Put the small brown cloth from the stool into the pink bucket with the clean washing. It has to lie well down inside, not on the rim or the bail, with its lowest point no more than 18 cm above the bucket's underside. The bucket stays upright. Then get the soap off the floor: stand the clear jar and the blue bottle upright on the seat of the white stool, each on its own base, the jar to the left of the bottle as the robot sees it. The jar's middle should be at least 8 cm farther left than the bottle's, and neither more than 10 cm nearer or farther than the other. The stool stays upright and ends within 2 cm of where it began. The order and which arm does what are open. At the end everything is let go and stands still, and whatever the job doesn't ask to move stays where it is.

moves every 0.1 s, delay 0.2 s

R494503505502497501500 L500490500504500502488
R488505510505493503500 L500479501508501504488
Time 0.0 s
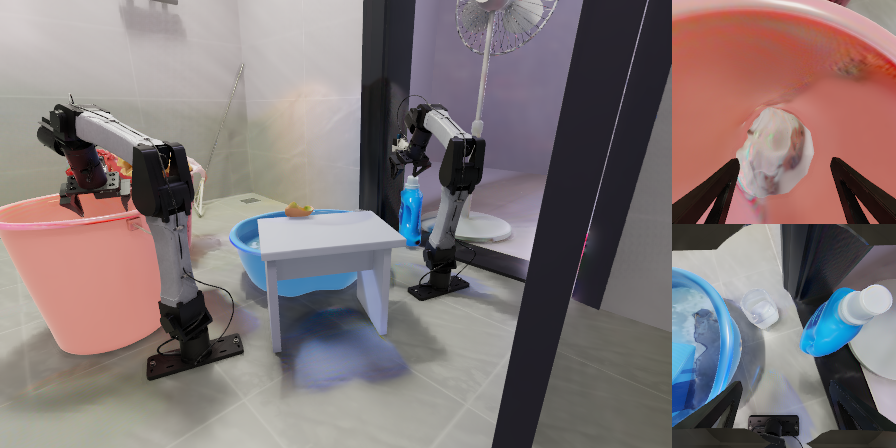C519 R563564551479587546590499543092 L356567454482589543591498542089

R481508515508489505500 L502464503514503507494
R475509515509485507500 L504450504520504511500
R477505508508486506500 L506452505519505511500
R474503507508484507500 L517450508520509511500
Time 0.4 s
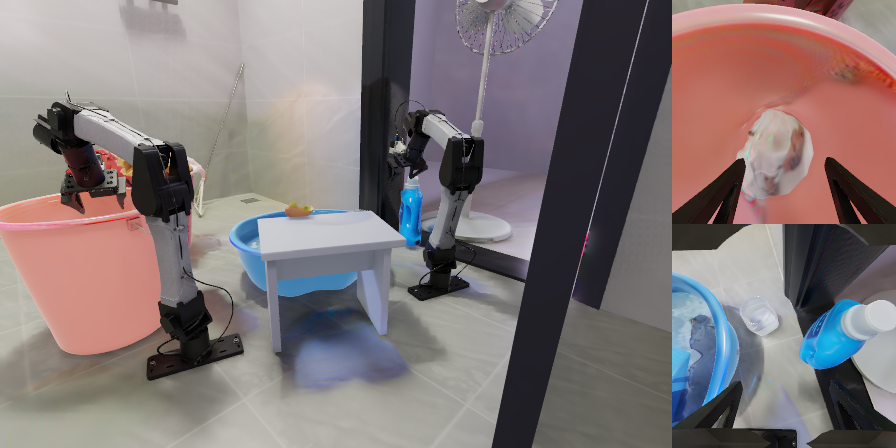C519 R560568558474583550588498548092 L355563454481585549591496542081

R471502510510482509500 L524446511521512512500
R474501506508484508500 L524452510518512512500
R472505506507483508500 L533458512516514510500
R468505512510481510500 L540464513515517508500
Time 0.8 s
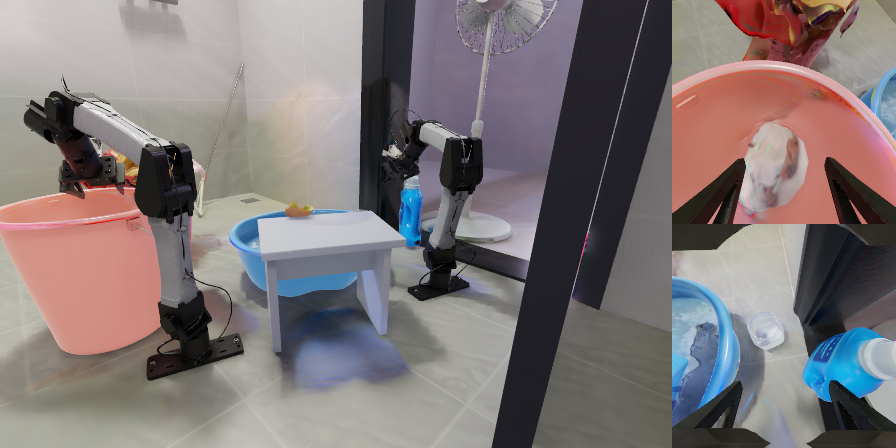C519 R554572563463577552581499559092 L359553456479575563594496535081

R464510515510479512500 L546471515513519507500
R462516514507478512500 L550476516511521507500
R464523512505478512500 L554483517509522505500
R466526511504479512500 L553489517507522503500
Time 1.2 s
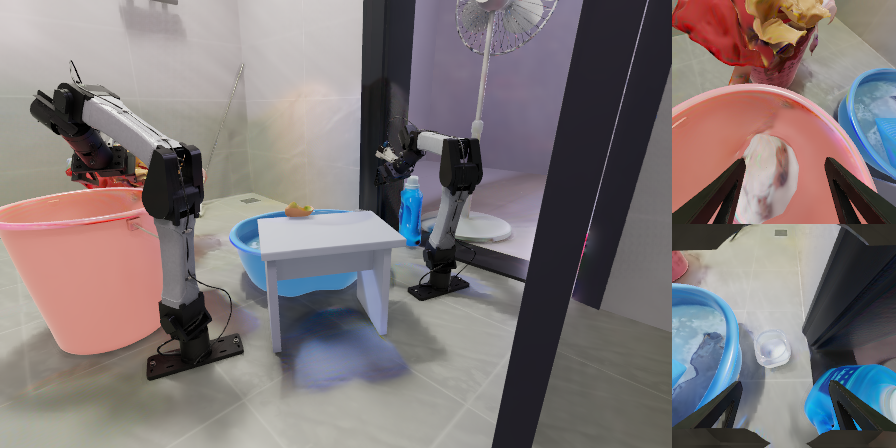C519 R544576572445564554569497572092 L371547459488567573598498519081

R470529507503481511500 L552491516506522502500
R474531505503483510500 L551492515506521502500
R480534501501486508500 L551492514507521502500
R484535499500489506500 L552493512507520502500
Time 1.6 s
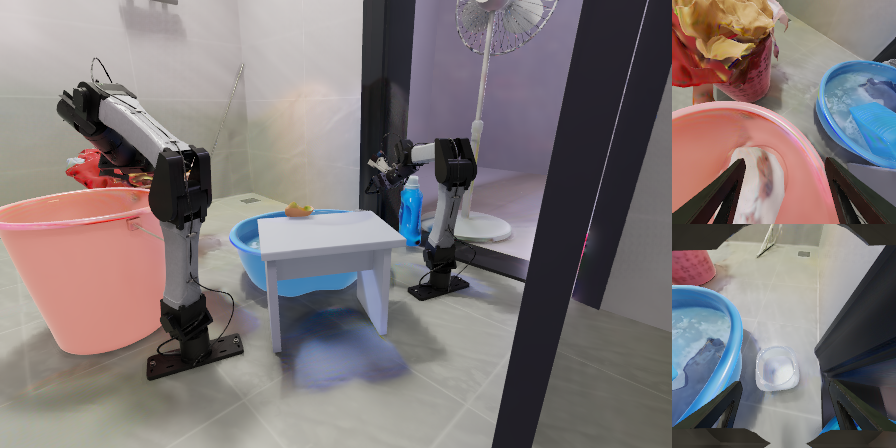C519 R536586577431554548557499582092 L386547464504566575600497498081

R489528496499492504500 L552493511506520501500
R492522495499494503500 L551493510506520501500
R495510496500495502500 L549494508506520501500
R496504497500496502500 L549495507505520501500
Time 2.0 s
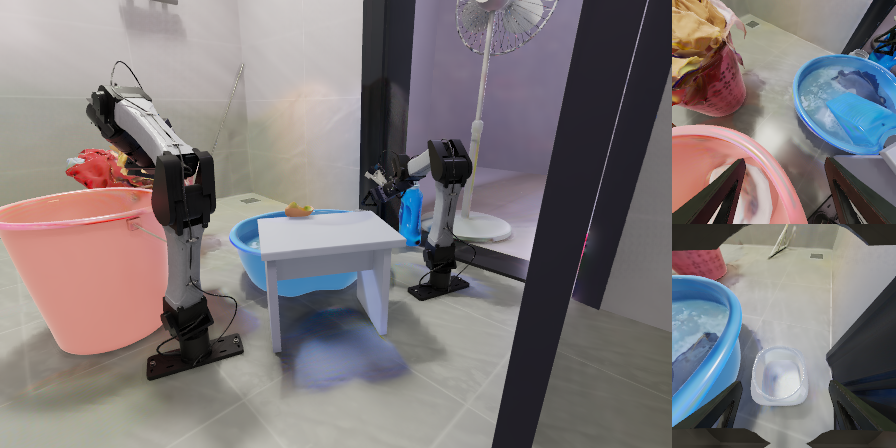C519 R534596578427553544552501585092 L401547468519564574597498477081

R496500497501497502500 L550495505505520500500
R496500497500497502500 L549496504504520500500
R496500497500497502500 L548497501503520500500
R496498498500497502500 L547498500502519500500
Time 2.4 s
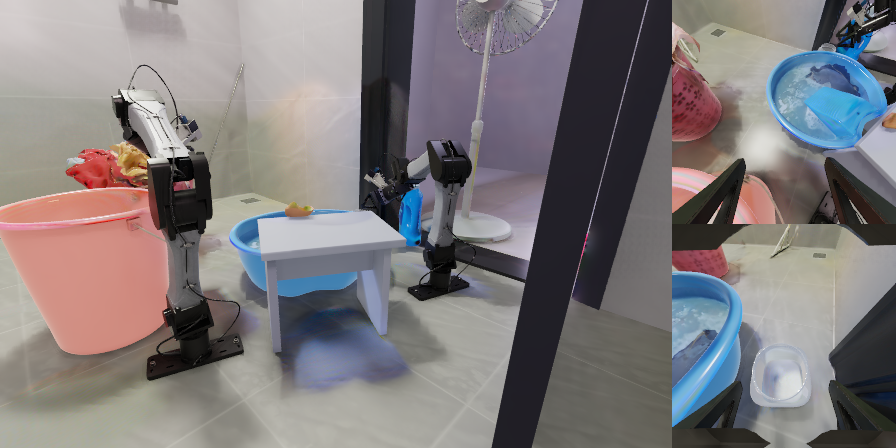C519 R533597577427552544552501586092 L416548470536564568589499455081

R497499498 L546500499502519500500
R498499499 L545501497502518500500
L545502495501518501500
L544502493500517501500
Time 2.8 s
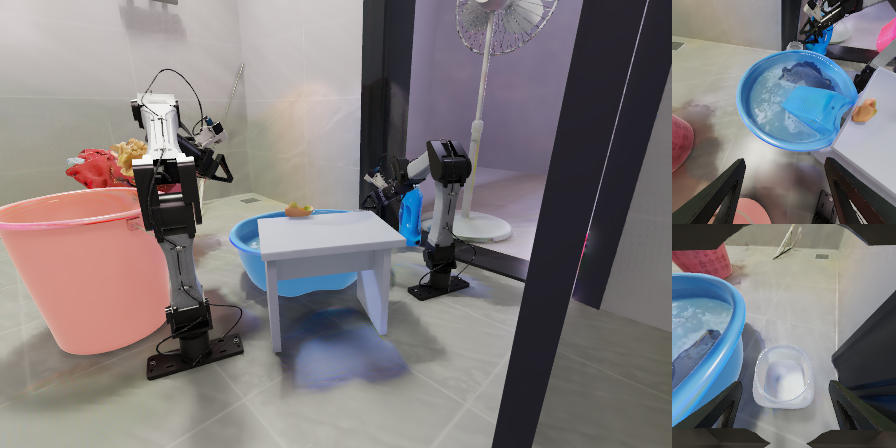C519 R533596577425551542550502587092 L432550471551564558576499435081

L543503492500517502500
L541504492500517502500
L541506491499517502500
L540507492499517503500
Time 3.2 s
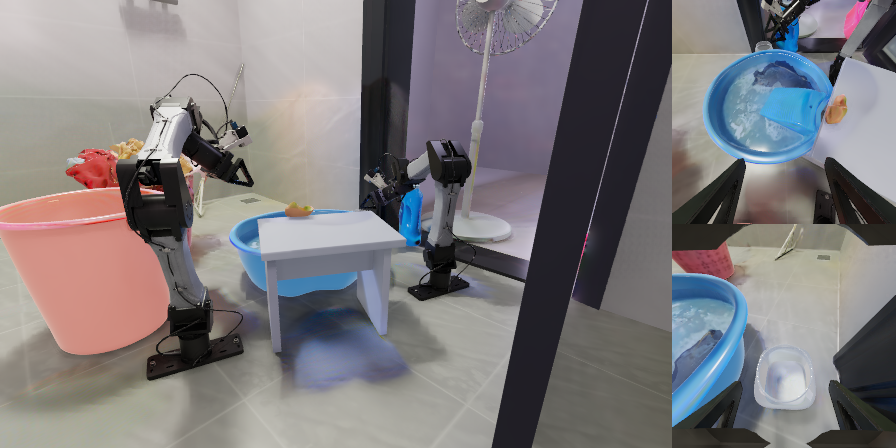C519 R532596576425551542549502587092 L447552469561566544559499419081

L539508493498517503500
L535509494498515503500
L526506496499511502500
L521504496500509502500
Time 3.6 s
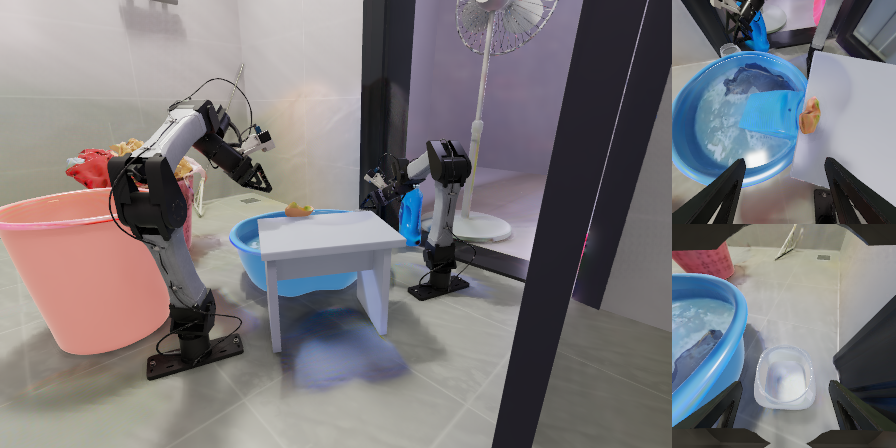C519 R532596576425551542549502587092 L459555466566569531543499410081

L519503496501508501500
L518502497501508501500
L515501497500507501500
L513500498500506501500
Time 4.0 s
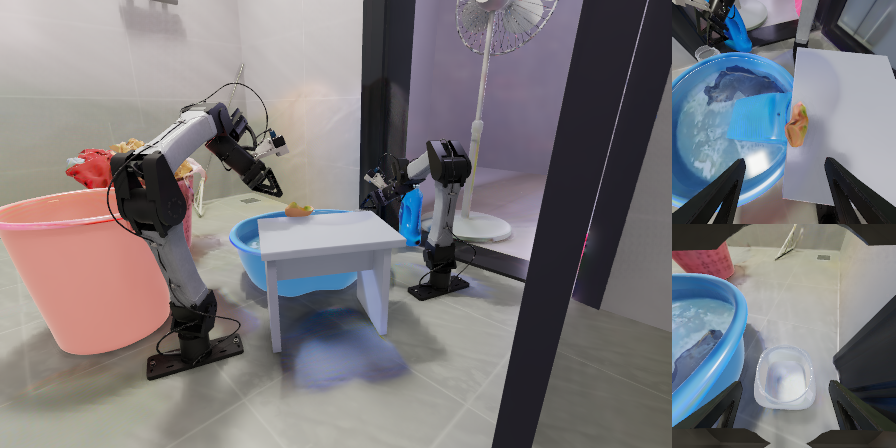C519 R532596576425551542549502587092 L466558464567571522533499406081

L509498498501504500500
L508495497503504499500
L509494497503504499500
L510495497503505499500
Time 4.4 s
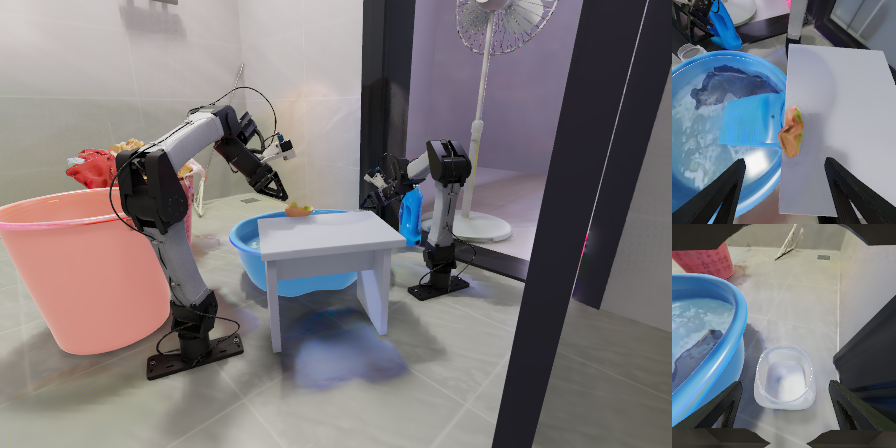C519 R532596576425551542549502587092 L468559464566572519530497405081

L511495498503505500500
L508495499503504499500
L506494500503503499500
L504492501504502499500
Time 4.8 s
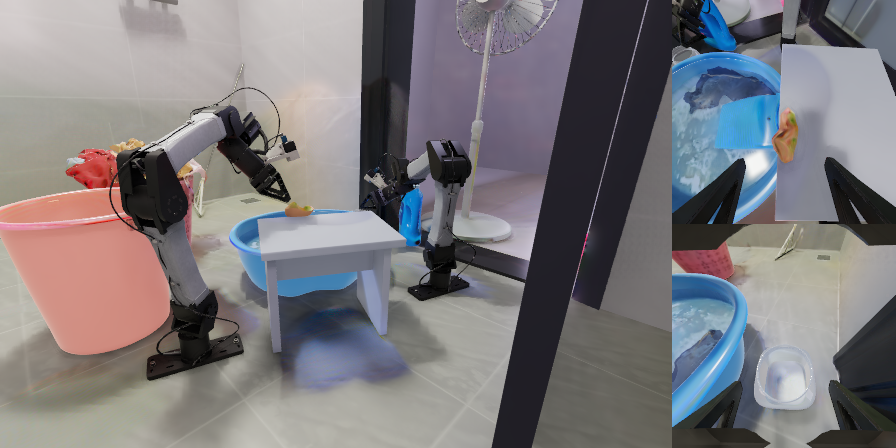C519 R532596576425551542549502587092 L470560463566573515526497404081

L504492501504502499500
L504492501504502499500
L503491500504502498500
L503491501504501498500
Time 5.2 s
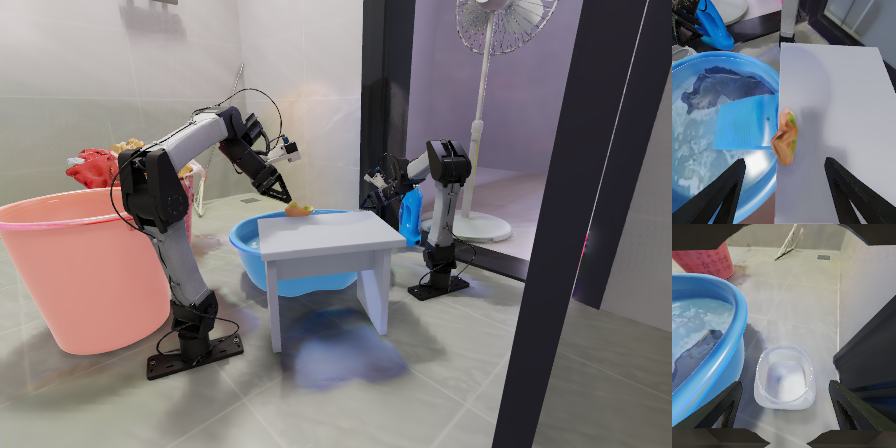C519 R532596576425551542549502587092 L471560463566573515526497403081

L502492500503501498500
L501494499
L501497499
L501498498
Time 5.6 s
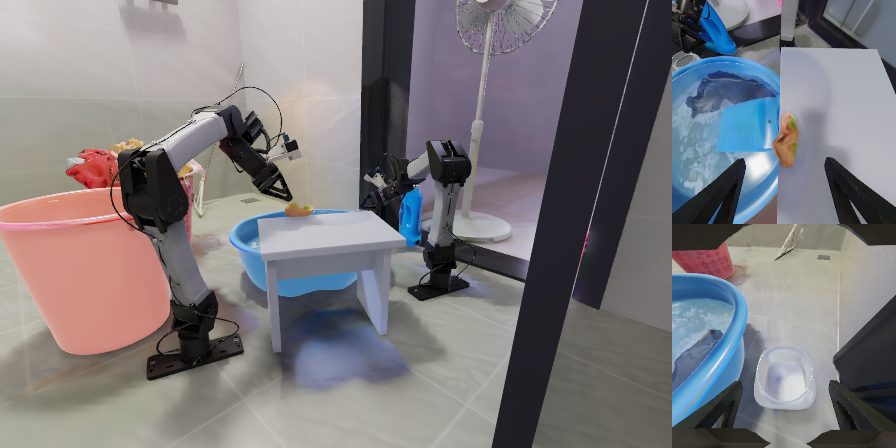C519 R532596576425551542549502587092 L471559463567572517525500403081

L501498498
L500499498
L500498499
L500499499
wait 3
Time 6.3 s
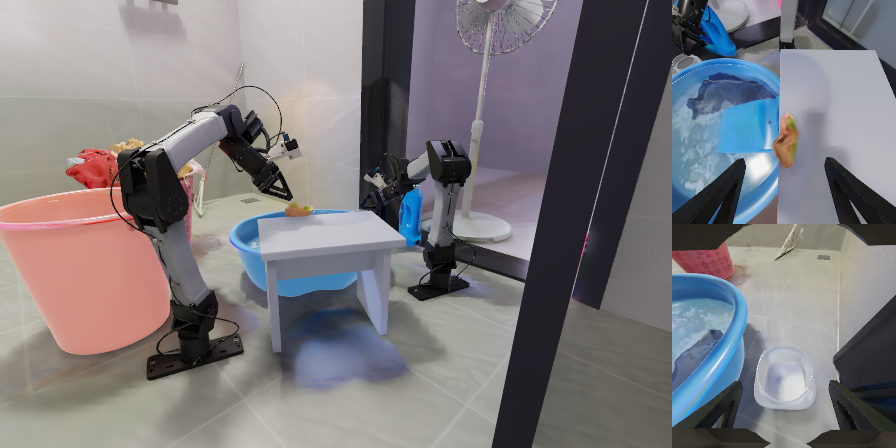C519 R532596576425551542549502587092 L471559463568572516524499403081

R494504503500501500500 L503504500500500501500
R489507506500502500500 L506509501500500502500
R485515507499503499500 L511518501498500504500
R484520505497504499500 L511527501496498506500
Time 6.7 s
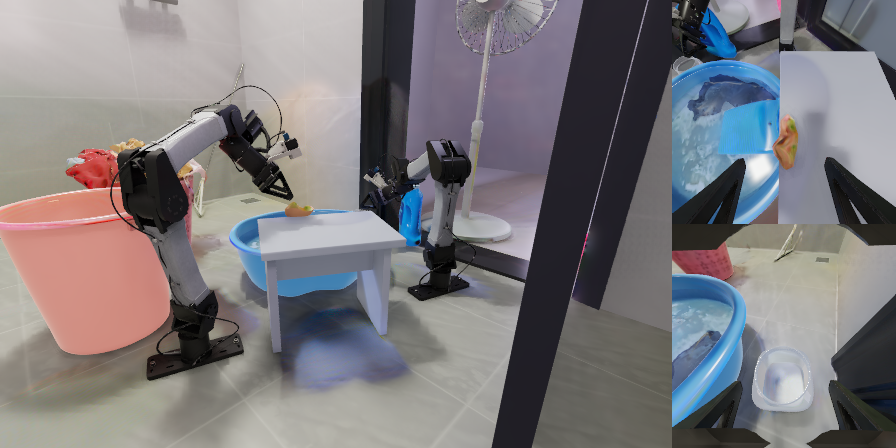C519 R530596579425549544549498587092 L474558464569570517522502402081

R488520502496504500500 L507529502495497507500
R494521499494504500500 L504527503495496507500
R497522496493503499500 L503524503495496507500
R498522495494502499500 L503524503495496507500
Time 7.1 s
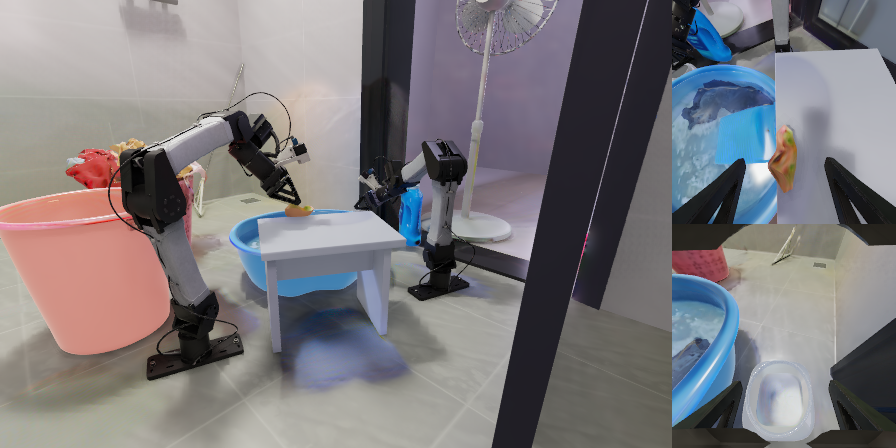C519 R526599582426548546551497586092 L478562464567572516520502402081

R498520495495501499500 L502524503495496507500
R499519494495501499500 L501524504495496506500
R498519494495501499500 L501523504495496506500
R498520494495501500500 L502523504495496506500
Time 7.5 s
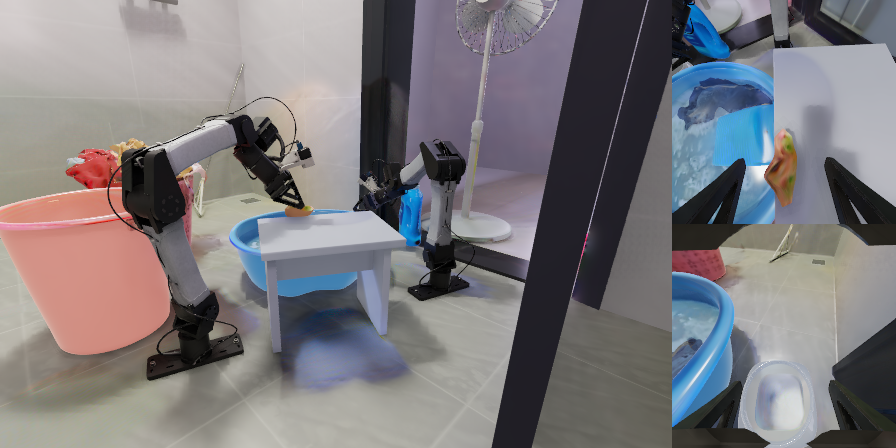C519 R526601582426549546552497585092 L479565464566573516521502402081

R498521494495501500500 L502523504495497506500
R499520493494501499500 L500522504495497506500
R499516492494501499500 L499521504495496506500
R499513492495501499500 L499519504495497506500
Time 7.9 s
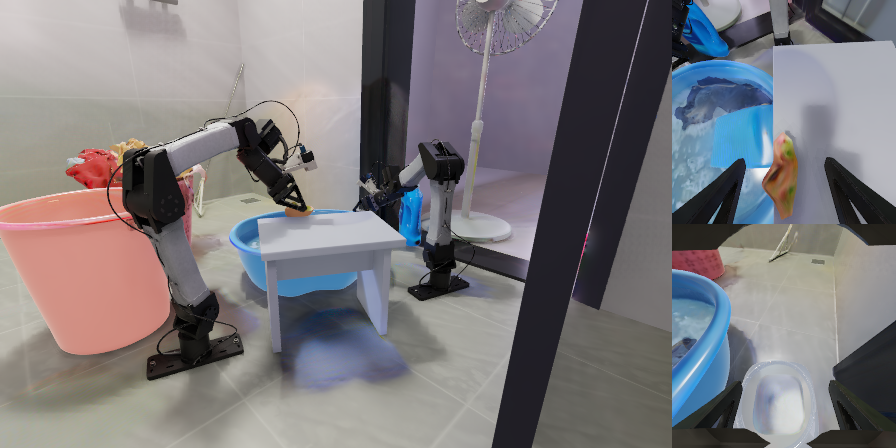C519 R525603583426549547552497585092 L480566464565574516521503402081

R500513492495501500500 L498519503495497505500
R500513492495500500500 L498518503496497505500
R500513493495500500500 L498517503496497505500
R500511493496500499500 L498513503497497504500
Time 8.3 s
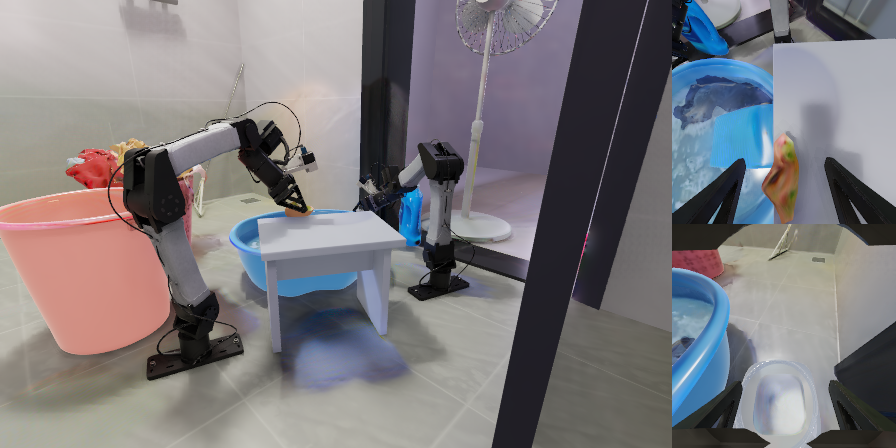C519 R525603582426549547553498585092 L480568464564575515522502402081

R500511493496500499500 L499509502498498503500
R500510494497499499500 L499505501
R501510495
R501509496
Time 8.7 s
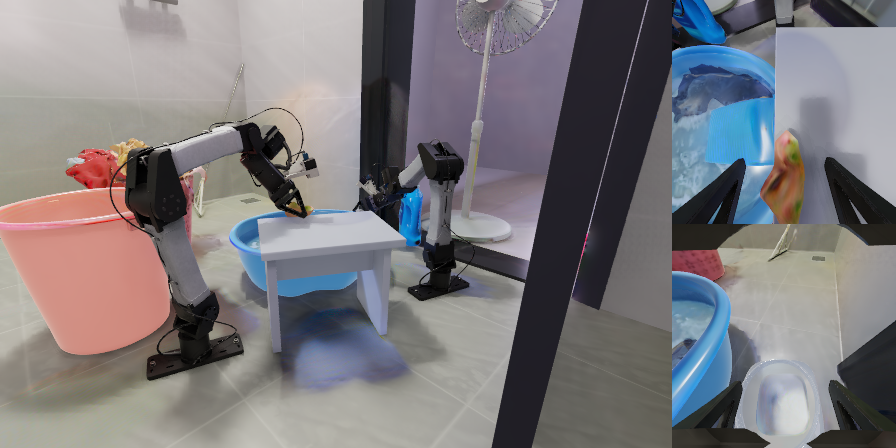C519 R525604582426549546553501585092 L480571465561578515524500403081

R501509496
R503501493
R505492490498499498500
R504495492
R501496498
R499494503505499500500
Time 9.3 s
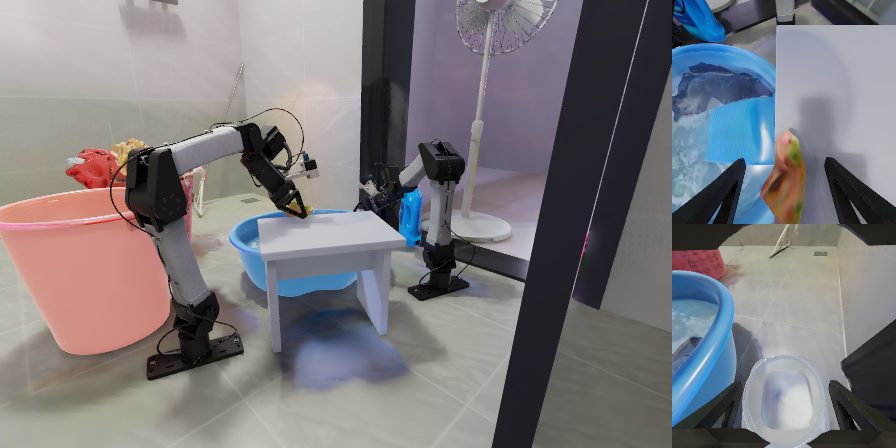C519 R526606579427553543553505585092 L480571465561578515524500403081

R498493503505499500500
R497495503504499501500
R496497504504499501500
R496498504503499501500
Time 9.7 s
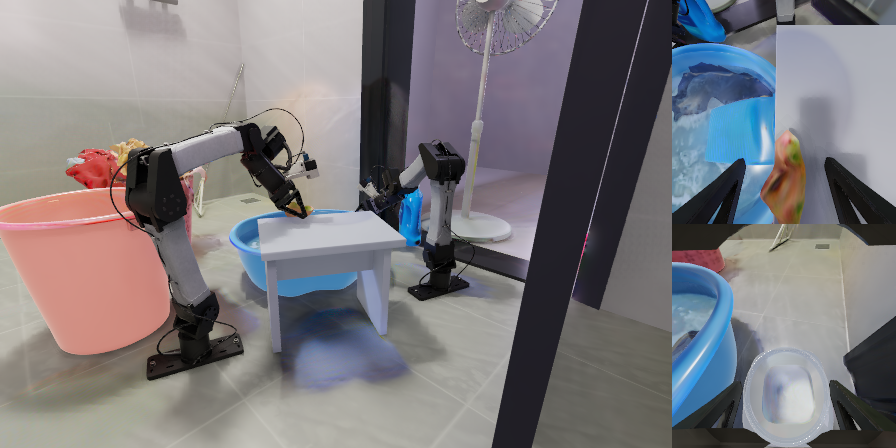C519 R526607579427553544553503585092 L480571465561578515524500403081

R497497504
R498497503
R498497503
R498497503
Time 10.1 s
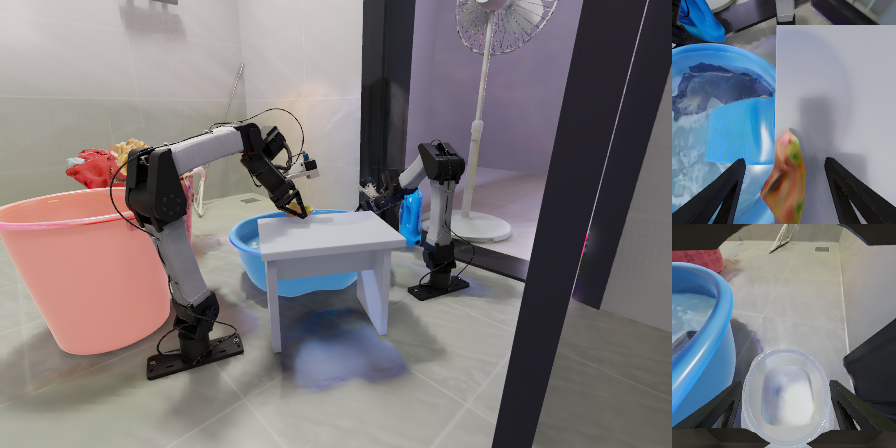C519 R526607579427552544553502585092 L480571465561578515524500403081

R498497503
R498497503
R498497503
R499497502
R499497502
R499497502
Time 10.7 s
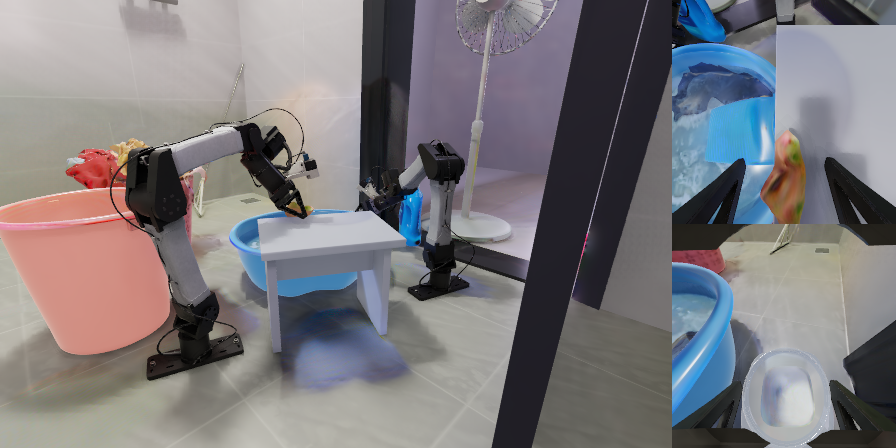C519 R525607579426551544552502585092 L480571465561578515524500403081

R499497502
R499497502
R499497502501500500460 L501500500500500500460
R500497502501500500460 L501500500500500500460
R500497501501500500460 L501500500500500500460
R500497501501500500460 L500500500500500500460
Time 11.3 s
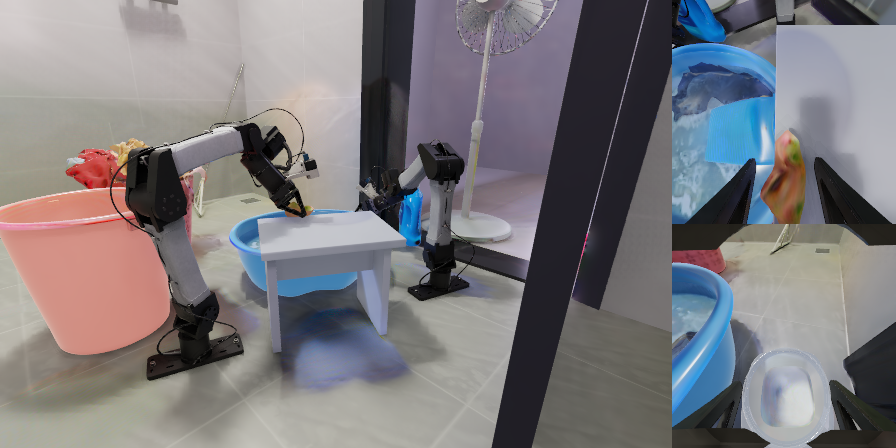C519 R525607579426551544552502585092 L480571465561578515524500403041

R500497501501500500460 L500500500500500500470
R500497501 L499501498499500500486
R500497501 L499500498499500500486
R500497501 L499501498499500500486
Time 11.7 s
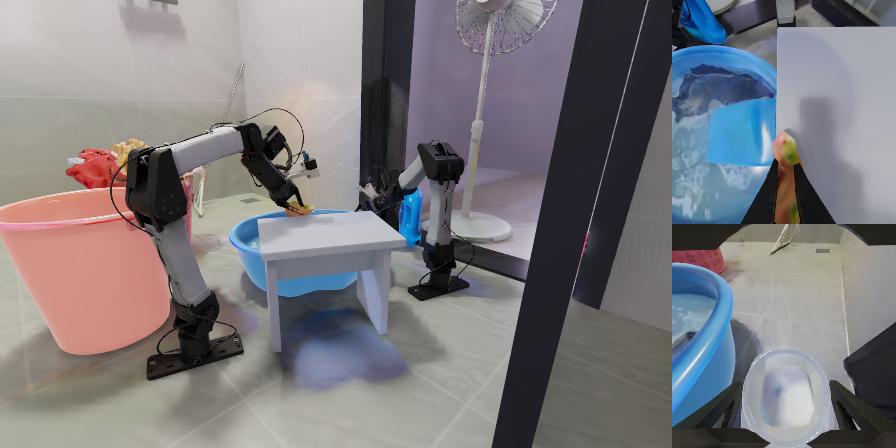C519 R525607580426551544552502585092 L480571465561578515524501403014

R500497501 L500500499
R500498501 L500500499
R500498501 L500500499
R500498501
R500498501
R500498501
R500498501
R500498501
R500498501
R500498501
R500498501
R500498501
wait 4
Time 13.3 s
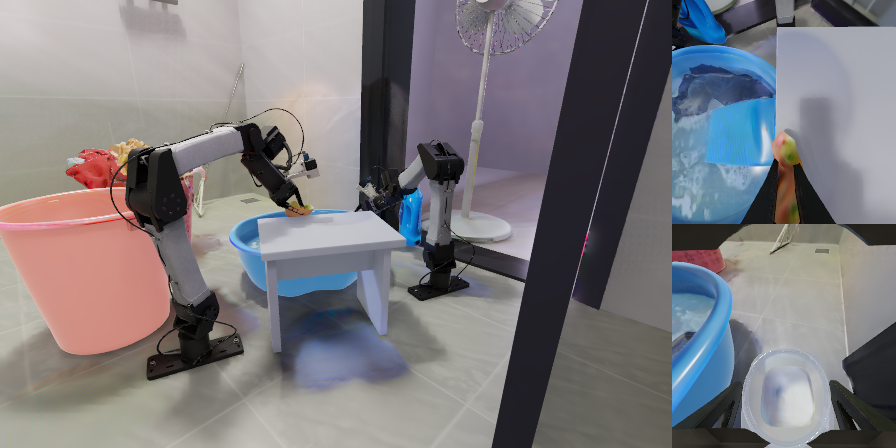C519 R525607580427552544552502585092 L480571465561578515524500403014

R501486500 L499489500501498498490
R501472502 L498478500501495496490
R502450504 L491464502503489493490
R503431506504500502490 L486451505506485491490
R504426506506500503490 L481452506508483490490
R504426505508500504490 L477456504510483491490
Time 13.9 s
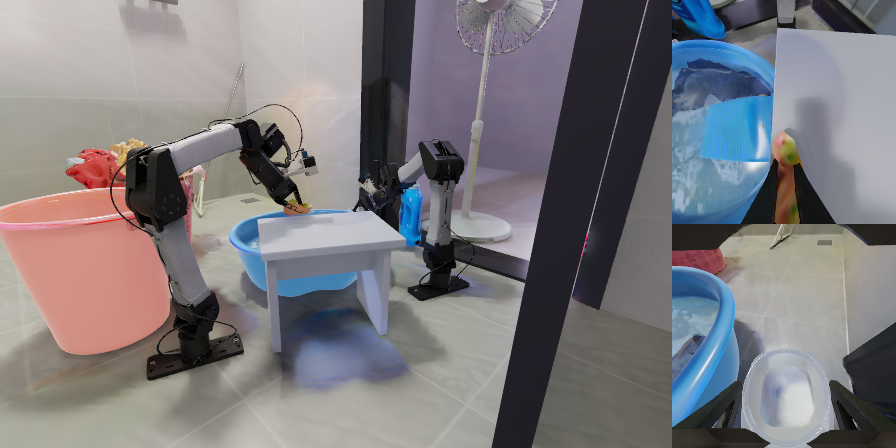C519 R525597581428556540552506585092 L478565464562577517532495405014

R506434503507500503490 L476463503510484492490
R507453501505500503490 L482470504509488495490
R507454500505500503490 L480475506509487496490
R507452499503499503490 L477477506509486496490
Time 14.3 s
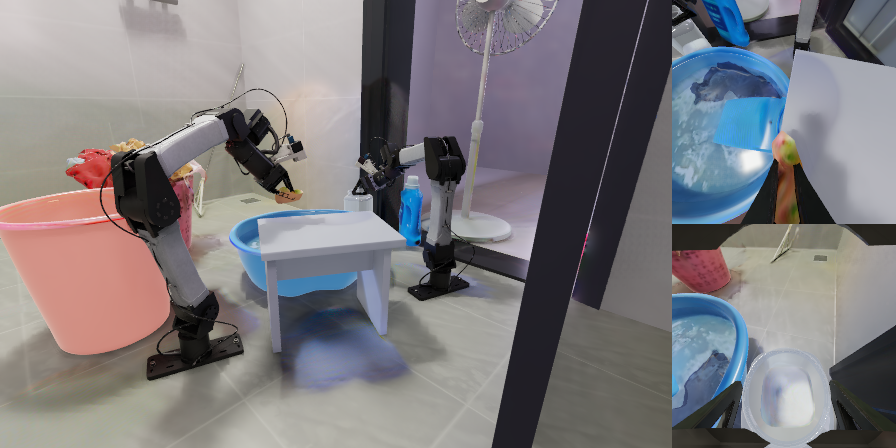C519 R525580583428555542552503585092 L473559464564572527544495410014

R506444500504499503490 L471476506510484496490
R505455502505499503490 L477480504509488497490
R502463498503498503490 L478485504508488498490
R502469494 L476488506507487499490
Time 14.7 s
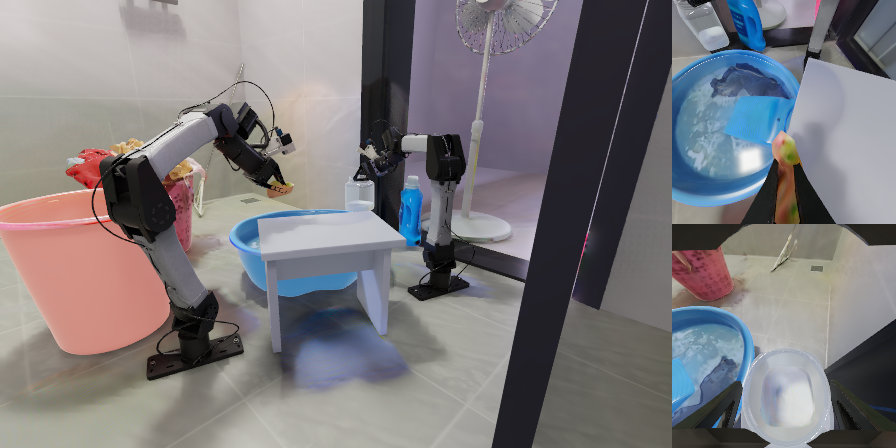C519 R526565583427552545552500585092 L467554464563569536554496416014

R500461492499498502490 L471489506507484499490
R500466495501498503490 L477489504508487500490
R496467488502496503490 L477489504508487500490
R493472480500495502490 L474489505508486499490
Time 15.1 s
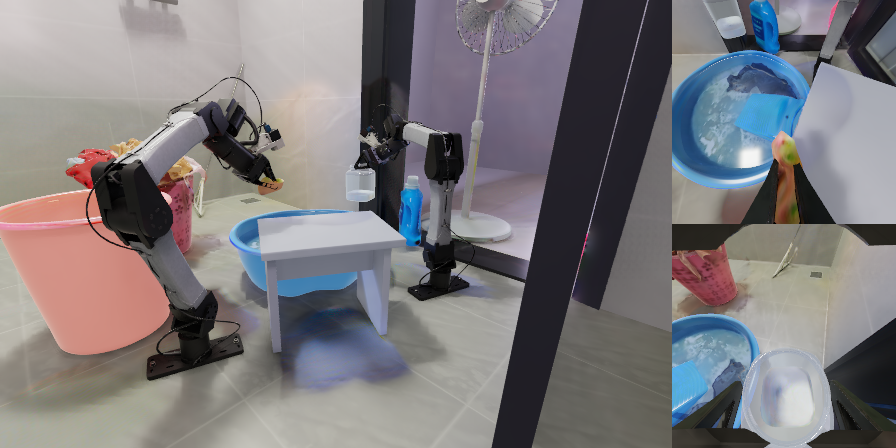C519 R526554581427553544552500586092 L461553465559567545563496423014

R490469474500494502490 L469489506508484499490
R490475481501495503490 L477490504507488500490
R489478477501495503490 L474488503508486500490
R488482470499494502490 L467488504508482500490
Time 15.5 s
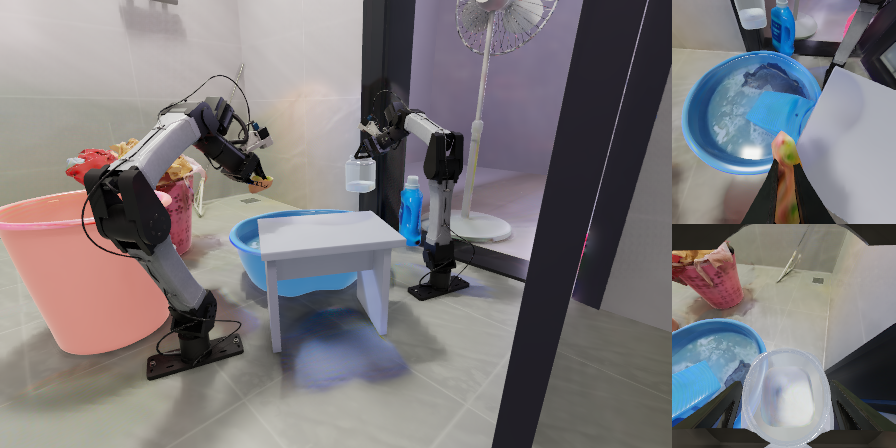C519 R524545575425552542549500587092 L454551465554565553572496431014

R486481461499493502490 L458487504508478500490
R485477458501493502490 L456485502508477500490
R488477455502495503490 L457487501508477501490
R489476453502495503490 L458488500507478502490
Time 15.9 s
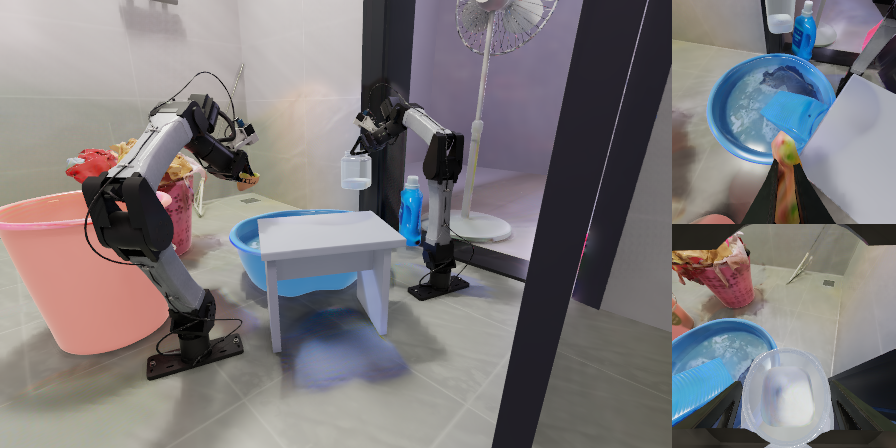C519 R519544567423554534542502591092 L444549466545562564583496445014

R492477451502496503490 L457488498506478502490
R492483453500496502490 L456489498505477502490
R491487455499497502490 L457487497505478503490
R491491457498497501490 L458484496506478504490
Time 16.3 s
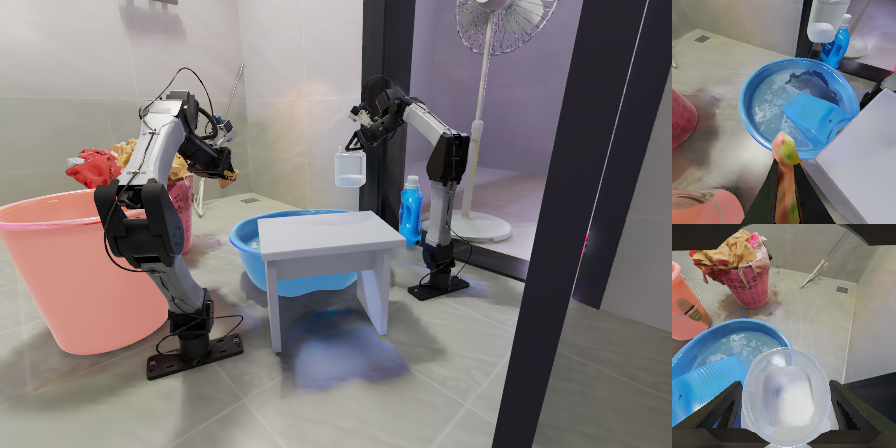C519 R513537551419552529533499594092 L430548467527561574595496468014

R492492457498498501490 L459482494506478505490
R493495458497498500490 L458479493506478505490
R494495459497498500490 L457480492505478505490
R494497460497498500490 L457481493504478506490
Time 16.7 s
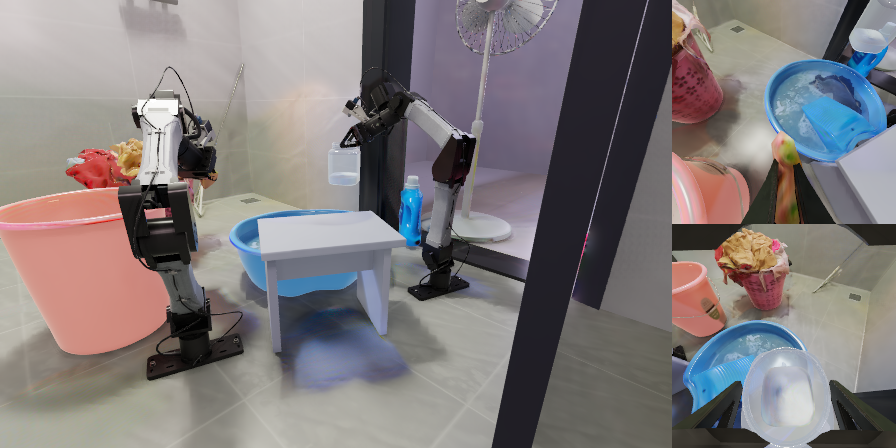C519 R507533537417551523526499596092 L417547465510562578599495490014

R494496461498498501490 L458482493503478506490
R494496460498499501490 L456484493502477506490
R495497461498499500490 L455485492500477506490
R494499463498499500490 L455485490500476506490
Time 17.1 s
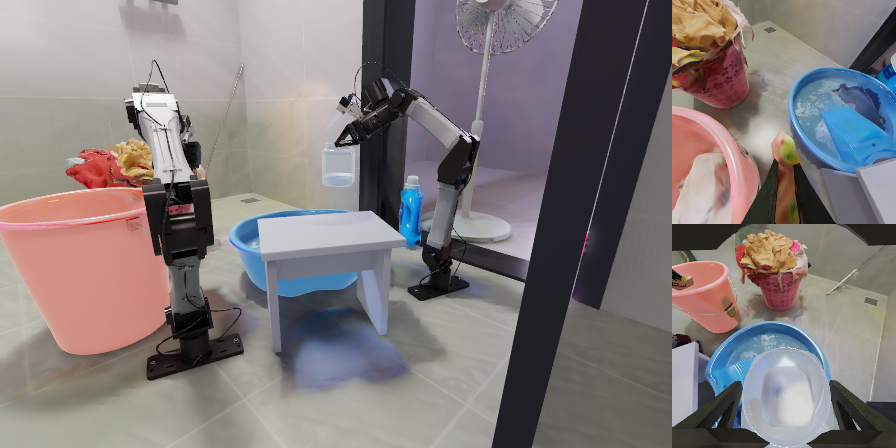C519 R502531522415551517518499598092 L405545464493563578599496512014

R494500465498500499490 L455485489499476506490
R494499465498500500490 L454486487498476505490
R496497465498500500490 L455486485498476505490
R497495466498500501490 L455487485497476505490
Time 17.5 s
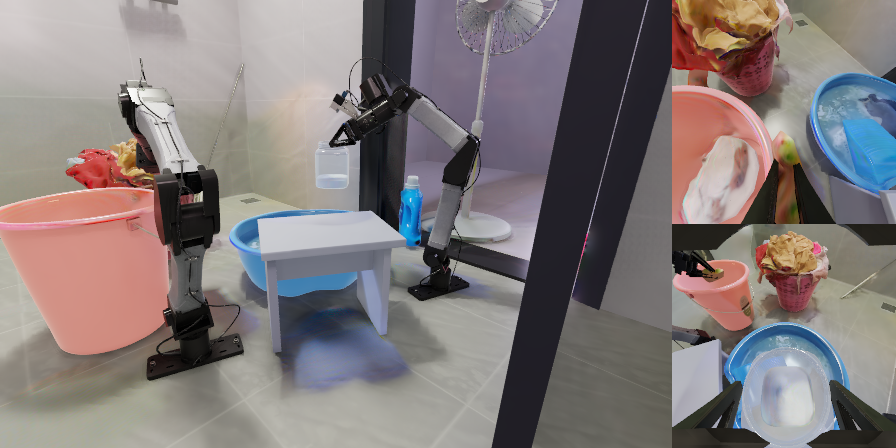C519 R497531508415552509510499599092 L392545463478568570594496533014

R497494466499500501490 L456491483496476504490
R496493467499500502490 L456494482496475504490
R494493468499501502490 L458499480495476504490
R492496469499501501490 L461502478495476503490
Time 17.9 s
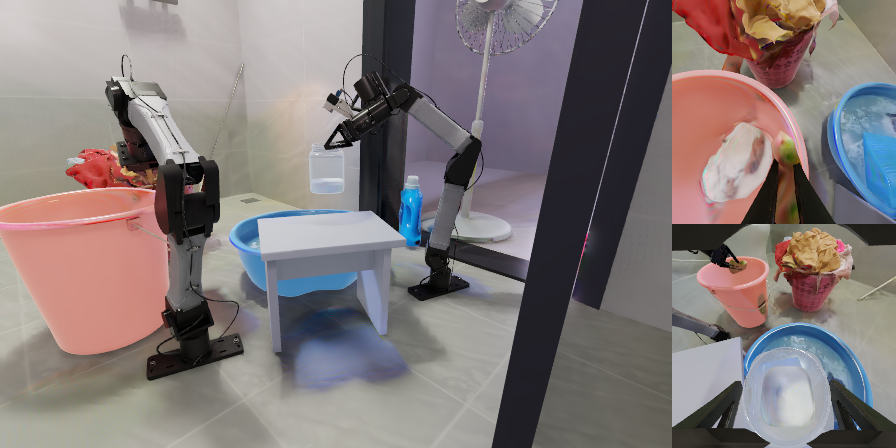C519 R494531495415552503503499600092 L382546460468572561586496551014

R490497469499501501490 L464506477495477503490
R488499470499501500490 L466510477495479502490
R488499470498500501490 L470518477494480501490
R488499470498500501490 L471523478494482500490
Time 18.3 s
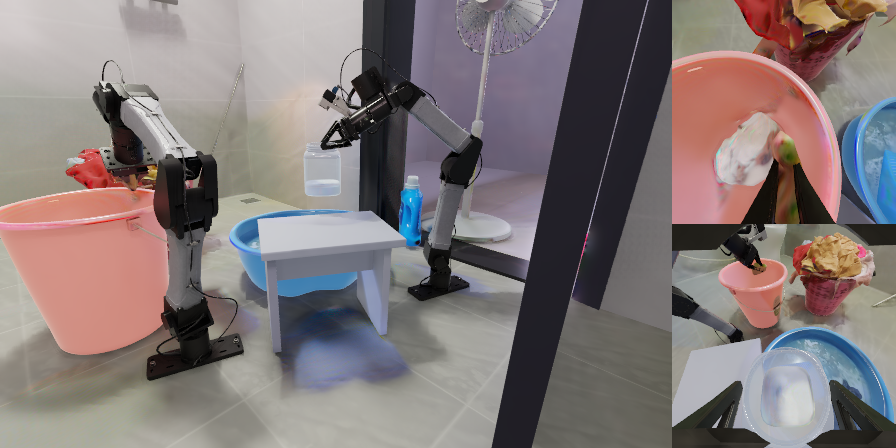C519 R490530480415552496495499600092 L372552455459578548573496568014

R488498469499500501490 L474526478494483500490
R487496468499500502490 L476525478494484500490
R487497469499500502490 L480525478495486500490
R488497469499500501490 L482525479495487501490
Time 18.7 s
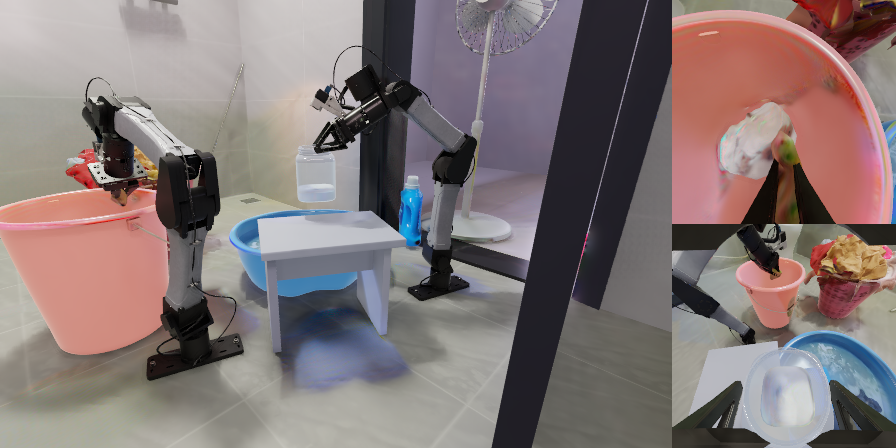C519 R487530468415553491489499599092 L366561451459583537563496577014

R487496469498500502490 L486526480495489501490
R487497468498499501490 L489525481495490501490
R488499468499499501490 L491524482495491502490
R488500468499499501490 L491524483495492502490
